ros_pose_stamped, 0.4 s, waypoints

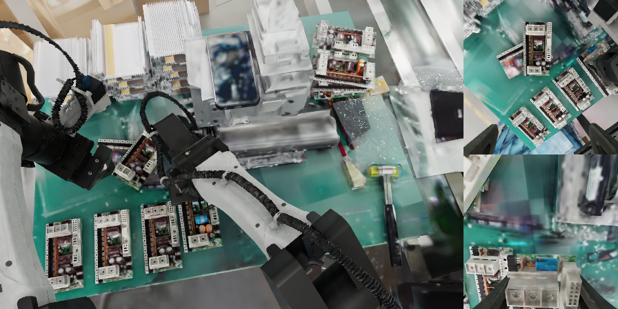R 320 15 74, 20 8 -98, 3 -100 -7, 62. L 347 182 237, 20 -21 -96, -63 -78 4, 93. Camera 62 -15 802, 40 -7 -91, -16 -99 0
right_pose: {position: {x: 0.3198, y: 0.0146, z: 0.0737}, orientation: {x: -0.994, y: -0.013, z: -0.102, w: 0.038}}
right_gripper: {position: 0.0617}
left_pose: {position: {x: 0.3470, y: 0.1821, z: 0.2373}, orientation: {x: 0.934, y: -0.327, z: 0.128, w: 0.068}}
left_gripper: {position: 0.0927}

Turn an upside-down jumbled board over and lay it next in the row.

right_pose: {position: {x: 0.3090, y: 0.0002, z: 0.0555}, orientation: {x: -0.997, y: -0.007, z: -0.082, w: -0.002}}
right_gripper: {position: 0.0468}
left_pose: {position: {x: 0.3362, y: 0.1899, z: 0.2441}, orientation: {x: 0.934, y: -0.334, z: 0.120, w: 0.043}}
left_gripper: {position: 0.0936}
